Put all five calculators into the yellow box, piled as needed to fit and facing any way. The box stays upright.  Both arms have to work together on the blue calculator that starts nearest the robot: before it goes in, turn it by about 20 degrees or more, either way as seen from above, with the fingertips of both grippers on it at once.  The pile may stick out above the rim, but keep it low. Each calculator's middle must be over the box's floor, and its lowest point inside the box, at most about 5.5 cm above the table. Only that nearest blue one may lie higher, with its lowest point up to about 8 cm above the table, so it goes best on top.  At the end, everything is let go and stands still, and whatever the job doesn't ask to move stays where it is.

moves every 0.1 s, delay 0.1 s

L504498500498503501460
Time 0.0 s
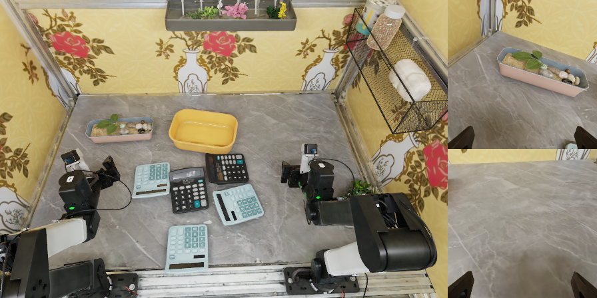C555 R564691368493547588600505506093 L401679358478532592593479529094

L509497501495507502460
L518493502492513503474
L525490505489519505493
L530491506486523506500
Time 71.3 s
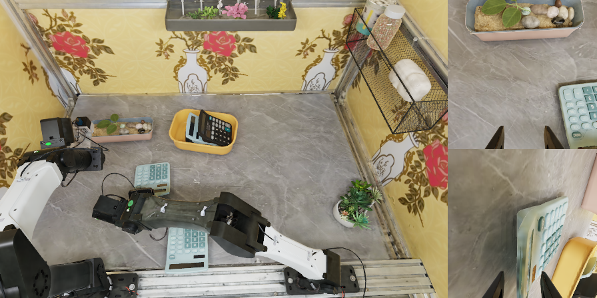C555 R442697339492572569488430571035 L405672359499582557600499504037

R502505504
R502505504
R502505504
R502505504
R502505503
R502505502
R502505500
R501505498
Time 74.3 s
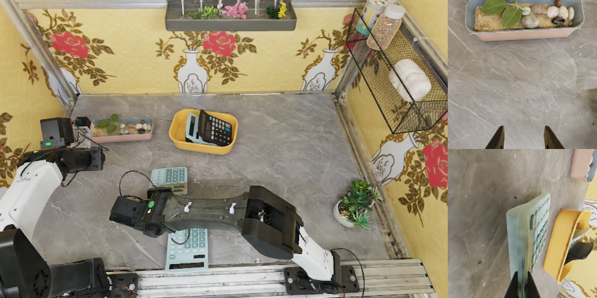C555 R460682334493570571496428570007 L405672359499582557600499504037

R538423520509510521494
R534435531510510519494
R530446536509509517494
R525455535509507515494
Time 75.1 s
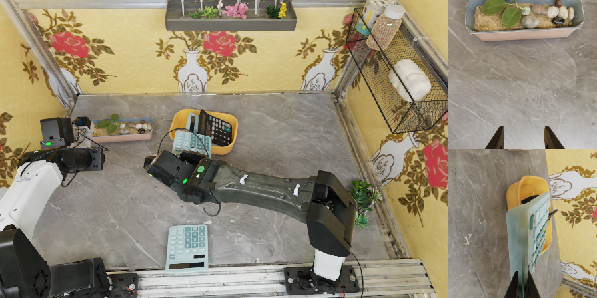C555 R479661352490562578523425562007 L405672359499582557600499504037

R512468539509503518494
R511470539510502518494
R511474538510502518494
R511476538511502518494
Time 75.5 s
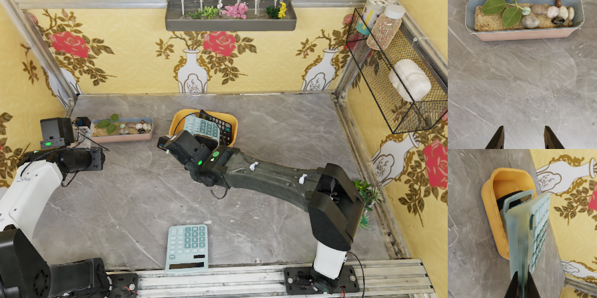C555 R485662366490559580533426558007 L405672359499582557600499504037

R509476535511501518494
R503474526511500516494
R500476521510499515494
R499479517510499514494
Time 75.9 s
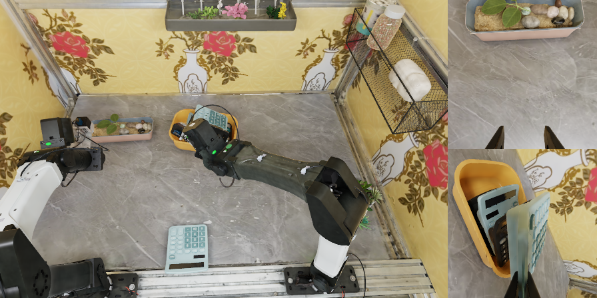C555 R491663377489555583542427554007 L405672359499582557600499504037

R499482515509499513494
R501484514508500512494
R499481512508500511494
R498482510507500510494
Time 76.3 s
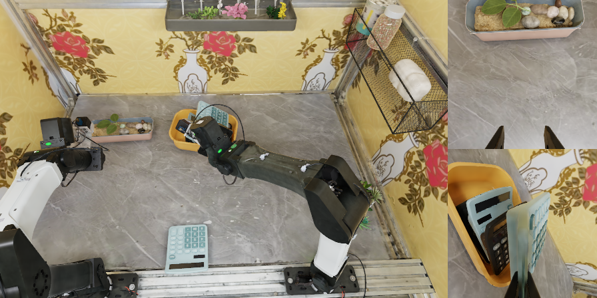C555 R492664380486552584546428552007 L405672359499582557600499504037

R497484508507499509494
R498486508506499508494
R499488508506500508494
R498487507506500508494
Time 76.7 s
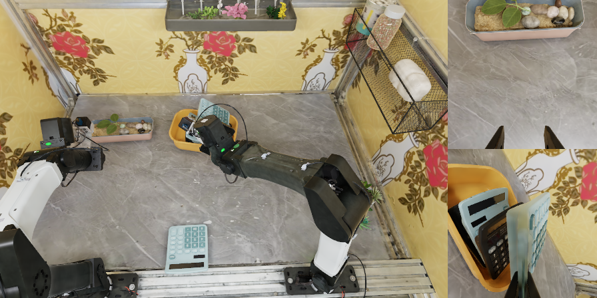C555 R493665382486550585549429550007 L405672359499582557600499504037

R497487506506500508494
R497487505506499508494
R496485505506499507494
R496484504506499507494
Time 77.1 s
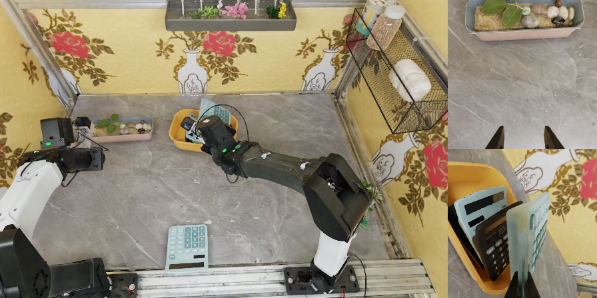C555 R494666383485550585550429550007 L405672359499582557600499504037

R495482504506499507494
R495483503506499506494
R495483503505499506494
R495483503505499506494
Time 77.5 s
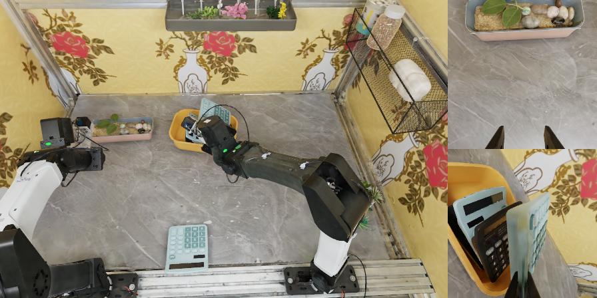C555 R494666384485549586550429550007 L405672359499582557600499504037

R495483503505499506494
R495483503505500506494
R496483503505500506494
R496483503505500506494
R496483503505500506494
R496483503505500506494
R496483503505500506494
R496484503505500506494
R497486502504500505494
R498488501503500504494
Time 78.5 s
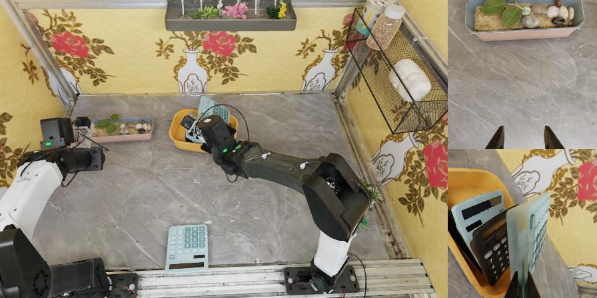C555 R494665384484547587552429548007 L405672359499582557600499504037

R499490500502500503494
R499491500502500503494
R499491500502500503494
R499491500502500503494
R499492500502500502494
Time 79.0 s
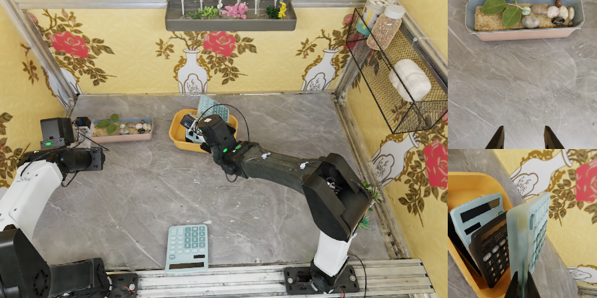C555 R493664385483546587552429548007 L405672359499582557600499504037

R499492499
R499492499
R500493499
R500493499
R500493499
R500493499
R500493499
R500493499
R500493499
R500493499
R500494499
R501494499
R501494499
R501494499
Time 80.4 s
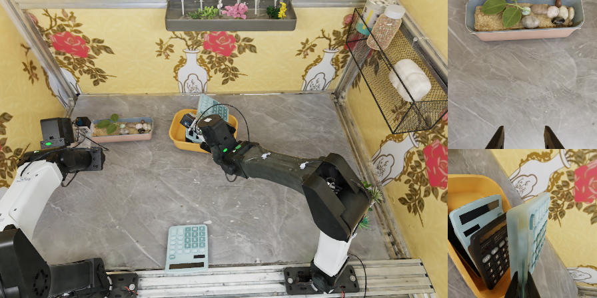C555 R493663385483546587553429547007 L405672359499582557600499504037

R501494499
R501494499
R501495499
R501498500
hold
R500502500
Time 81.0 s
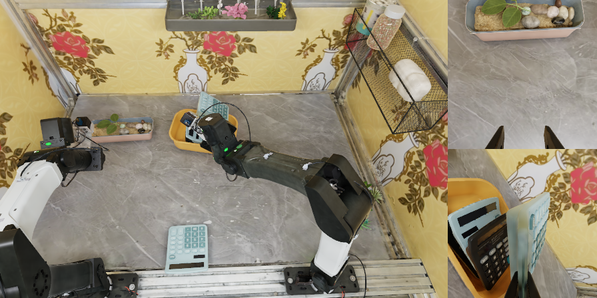C555 R493661385483544588554430546007 L405672359499582557600499504037

R500502500
R504511503496499501494
R508520507492497502494
R508530507491497501494
R506535506491497501494
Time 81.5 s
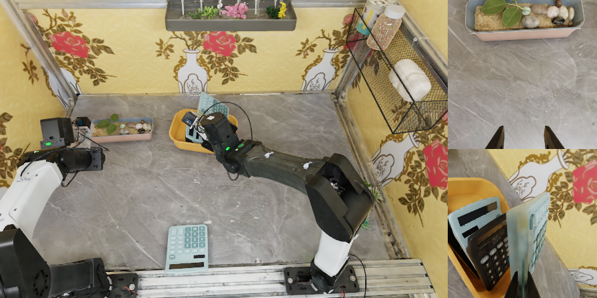C555 R495663386481546587555432548007 L405672359499582557600499504037

R501539502492497500494
R496536500493497499494
R494535501495497499494
R495533501496498499494
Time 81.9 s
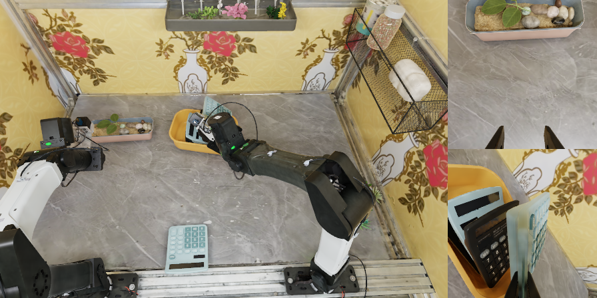C555 R497668387480550584555434552007 L405672359499582557600499504037

R496532501496498499494
R496530502496499499494
R496526502497499499494
R497525502497499499494
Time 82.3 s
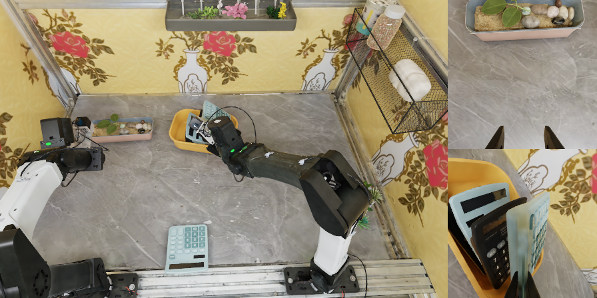C555 R497672387479550584555435553007 L405672359499582557600499504037

R497527501497499498494
R498527501496499498494
R498527501496499498494
R498525500496499498494
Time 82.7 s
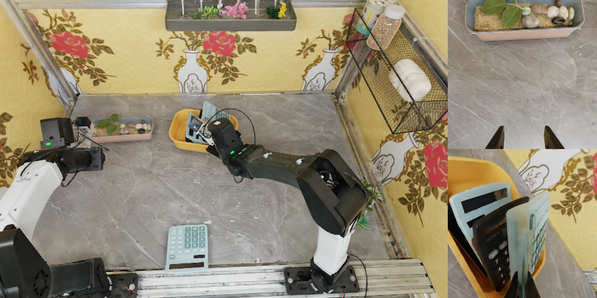C555 R496673387479550584555435553007 L405672359499582557600499504037

R498523501497499498494
R498522501497499498494
R498522501496499498494
R498522501496499498494
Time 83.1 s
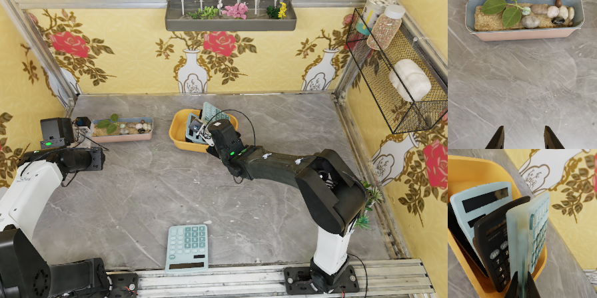C555 R496674387478550584555435552007 L405672359499582557600499504037

R498522500496499497494
R498522500496499497494
R499522501496499497494
R499522501496499497494
R498522501496499497494
R498522500496499497494
R498522500496499497494
R498521501496499498494
R499521501496499498494
R500500500500500500494
hold
hold
hold
hold
R500500500
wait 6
R499496499498500499494
R497492498496500497494
R497493496496500497494
R496492496
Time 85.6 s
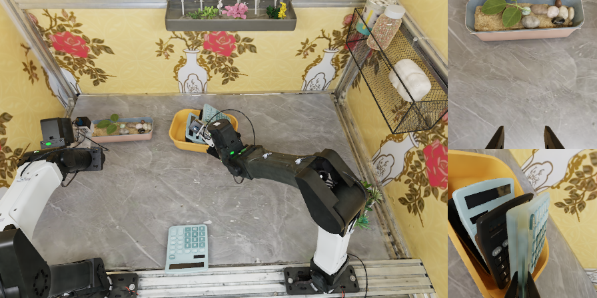C555 R496674386479552583554436554007 L405672359499582557600499504037

R496500495
R496507496
R497509498
R499512499
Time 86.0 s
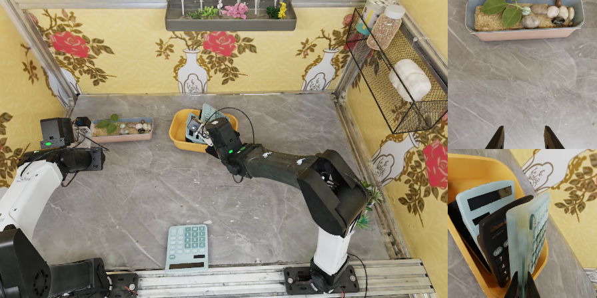C555 R496673386479553582554436555007 L405672359499582557600499504037

R499515500
R499518500
R499517501
R499519501
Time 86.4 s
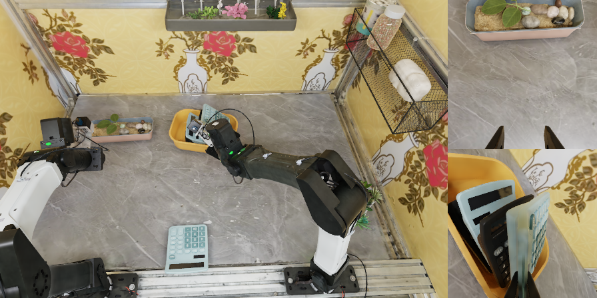C555 R496674385479552583554436554007 L405672359499582557600499504037

R499522501
R499523500
R499523500498500498494
R499521500498500498494
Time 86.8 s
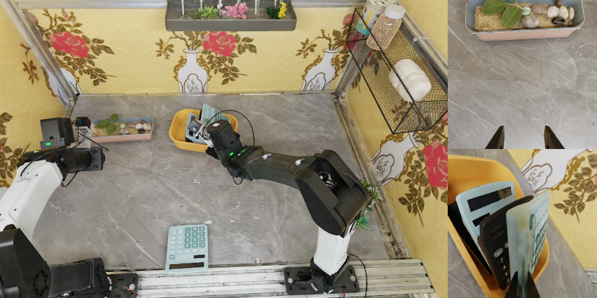C555 R496674386478551583555436553007 L405672359499582557600499504037

R499519500498500498494
R499518500498500498494
R499519500497500497494
R499519500497500497494
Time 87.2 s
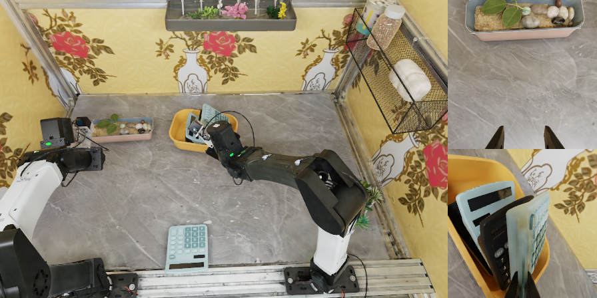C555 R496675386478550584555436553007 L405672359499582557600499504037

R499519500497500497494
R499519500497500497494
R499519500497500497494
R499519500497500497494
R500517500497500498494
R500509500
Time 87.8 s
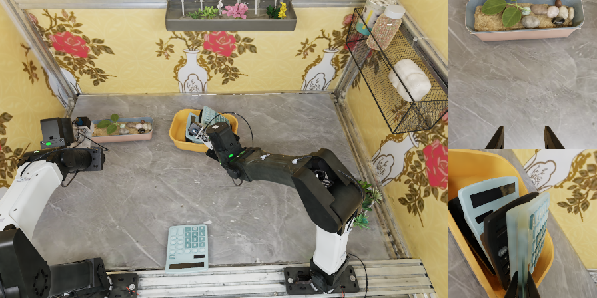C555 R496678386479552583554436554007 L405672359499582557600499504037

R499502499
R499502499
R499502499
R499502499
R499502499
R499502499
R499502499
R499502499
R499502499
R499502499
R500501500500499500532 L500500500500499500484
R501500501500499500532 L500500500500499500484
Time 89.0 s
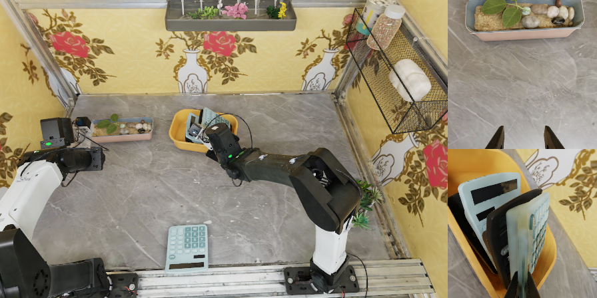C555 R496679386480552583554436554011 L405672359498582557600499504034

R503498499500499499522 L500500500500500500492
R505497496
R509491488
R512484482
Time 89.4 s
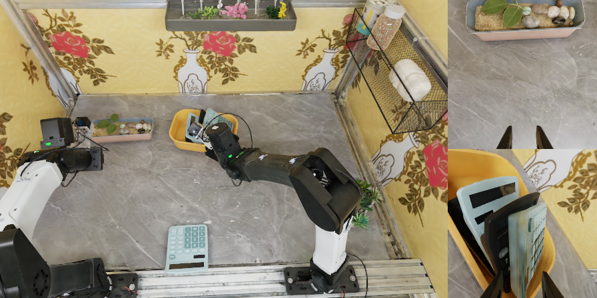C555 R496678386479551583555436553037 L404672359498582557600500504023

R511476470499498498500
R506471462499498498500
R503479468499498497500
R503489465498497495500 L505499496499502500500
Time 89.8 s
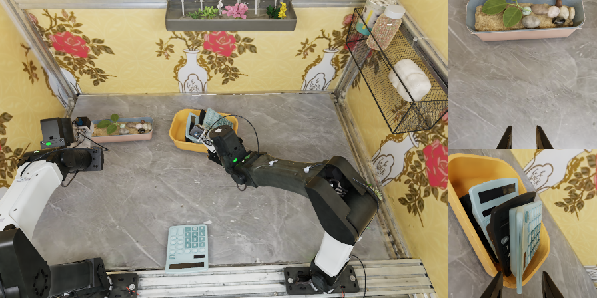C555 R497672379476550583554436554037 L404672359498582557600500504023

R506499462497496492500 L511499492499504500500
R507502453496495490500 L515499488498506500500
R503498451497494491500 L523499479497510500500
R503496452498494491500 L530501473496514500500
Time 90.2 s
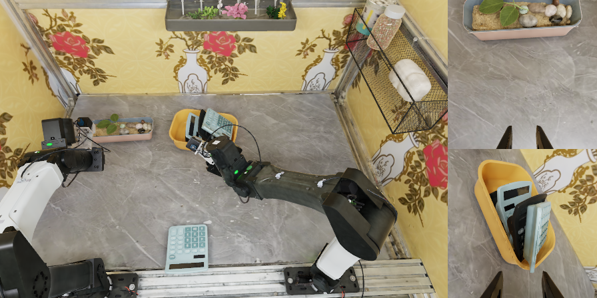C555 R496670366473553581548435559037 L406672358499583556600500502023

R505499453499494491500 L534503468495517499500
R506503453498495490500 L536506467494518498500
R507504453498495489500 L537507467493518498500
R506504454499495490500 L537508466493518498500
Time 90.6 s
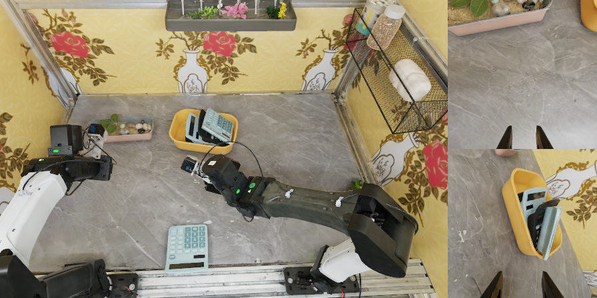C555 R493669351468554578538432563037 L415672351506584554599500488023

R507505455499495490500 L537509466493518498500
R508506455499496489500 L536510465493518498500
R508506456499496489500 L535510466493518498500
R509507456499496489500 L535510466493517498500
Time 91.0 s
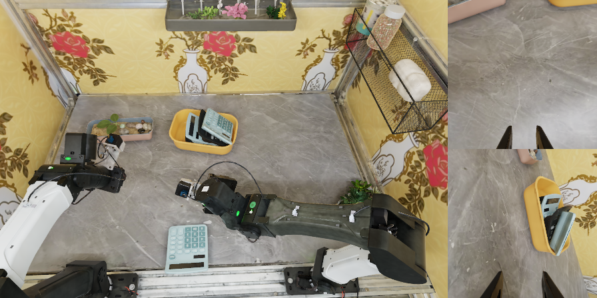C555 R491670336464556574528431566037 L427674343516587547596499471023

R510508457499496489500 L534510466493517498500
R511508459500496489500 L534510466493517498500
R511509459500496489500 L533511466493516498500
R511508460501497489500 L532511466493516498500
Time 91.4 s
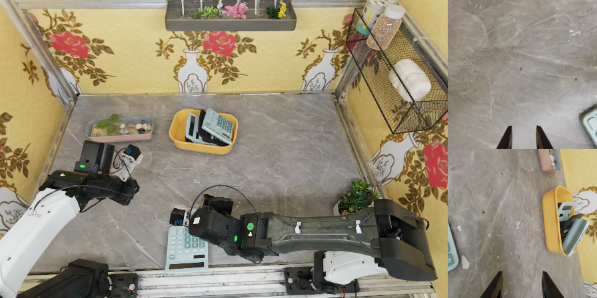C555 R489672320461560570517430569037 L438677335524589540589497455023

R510508460501497489500 L532511465493516498500
R509507462501497490500 L531511466492515498500
R506507463501497490500 L531511466492514497500
R504506464502497490500 L530512467492513497500
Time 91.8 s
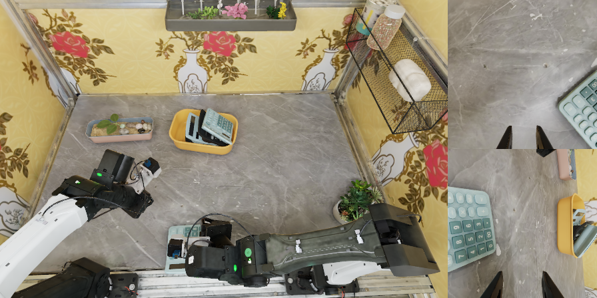C555 R489675305459563566506430571037 L449680327530590531579494439023

R503506464502496490500 L529513467492513498500
R503507466503496490500 L530513469492513498500
R504506470503497490500 L528512472493512498500
R505504480504499492500 L521510479494509497500
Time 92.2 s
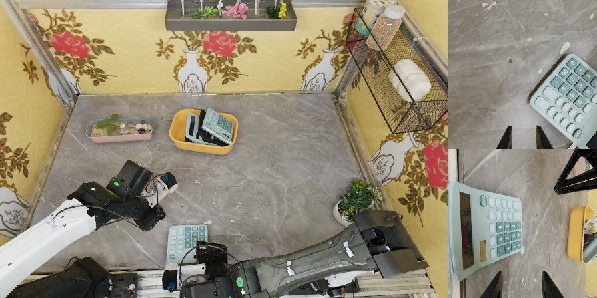C555 R487679291457566562496430572037 L458683318535592520568490427023

R505503486504499492500 L517509483495507497500
R506502489504499493500 L516508485496506497500
R505502490504499493500 L516508484496507498500
R505501491504499494500 L514507485496506498500
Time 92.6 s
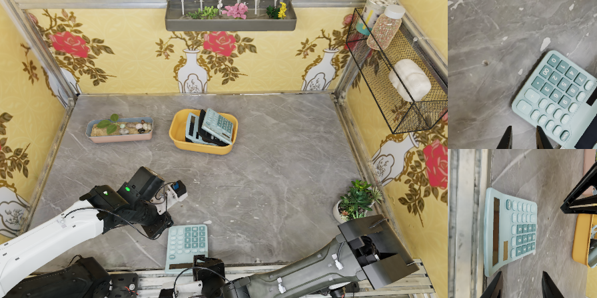C555 R486681283458568560491431572037 L464686314537592515562488422023

R505499496504500494500 L510505489496504498500
R505499498504500494500 L508505490496503498500
R505500499504499494500 L507505490496503498500
R505501499504499494500 L508506489496504499500
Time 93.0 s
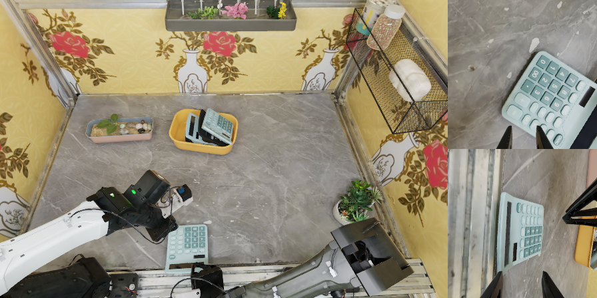C555 R485683280458569559489431572037 L467687312538592512558486420023

R504502498504499494500 L507507489496504499500
R504501500504499495500 L506505490496503499500
R504500502504499495500 L504505491497502499500
R504500503504499496500 L504505492497502499500
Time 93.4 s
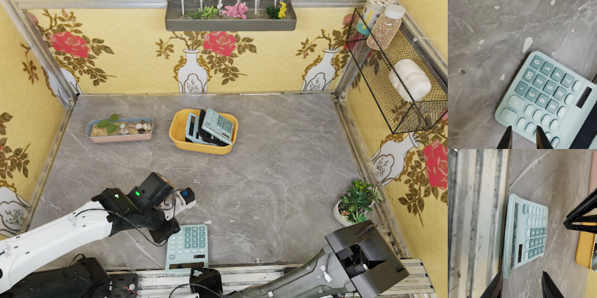C555 R485684278458569559487431571037 L468689311538592510556486418023

R505499504504499496500 L503505492497502499500
R505499504504499495500 L502504493497501499500
R507499505504499494500 L501503493497501499500
R507500505504499494500 L501502493497501499500
